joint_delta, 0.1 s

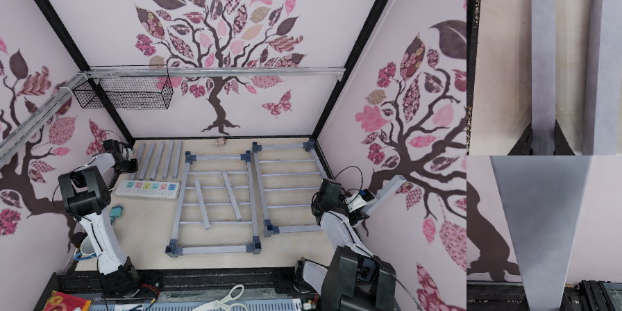R joints -21 70 31 -6 67 31, 184 -541 156, -7 -96 -28, -98 2 19, 20. L joints 20 133 103 -35 8 14, 517 470 15, 43 2 -90, 7 -100 1, 20. Camera -57 -61 798, 64 -1 -77, -2 -100 -1

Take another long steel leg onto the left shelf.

R501504506491466504480 L500500500500500500480
